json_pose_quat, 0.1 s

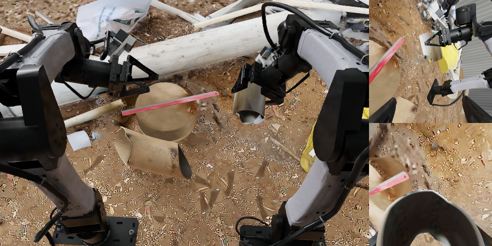R 349 -142 122, 10 44 -89, -9 -89 -45, 81. L 299 114 213, 11 -94 -31, -33 -33 88, 85. Camera -125 2 699, 54 3 -84, 6 -100 0
{"right": {"position": [0.349, -0.142, 0.122], "rotation": [0.229, -0.971, 0.053, -0.037], "gripper": 0.081}, "left": {"position": [0.299, 0.114, 0.213], "rotation": [0.568, 0.804, -0.104, 0.143], "gripper": 0.085}}

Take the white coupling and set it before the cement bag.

{"right": {"position": [0.343, -0.183, 0.089], "rotation": [0.109, -0.991, 0.079, -0.017], "gripper": 0.060}, "left": {"position": [0.302, 0.134, 0.199], "rotation": [0.524, 0.811, -0.194, 0.173], "gripper": 0.079}}
